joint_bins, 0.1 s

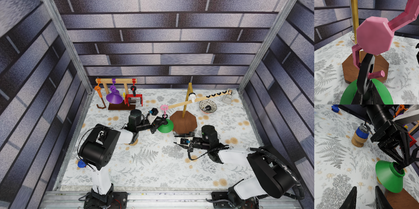R joints 28 85 25 34 -39 -47, 268 -43 110, 32 88 -34, 87 -13 47, 30. L joints -23 107 46 45 44 11, 377 21 131, 37 -91 -20, -93 -37 0, 13. Camera -120 59 893, 63 0 -78, 0 -100 0

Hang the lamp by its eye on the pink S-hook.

128 128 128 128 128 128 81 128 129 126 131 129 127 30
